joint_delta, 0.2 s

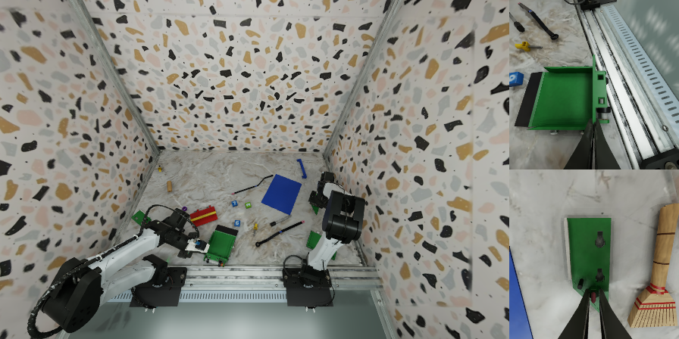R joints -17 104 62 -35 2 8, 344 -419 20, 21 -11 -97, -44 -90 0, 13. L joints -25 58 22 -44 45 78, 85 135 53, -18 -69 -70, -96 27 -3, 4. Camera -133 -52 872, 64 -3 -76, 0 -100 4

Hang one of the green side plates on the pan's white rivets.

R501473524459500501487 L500500500500500500496
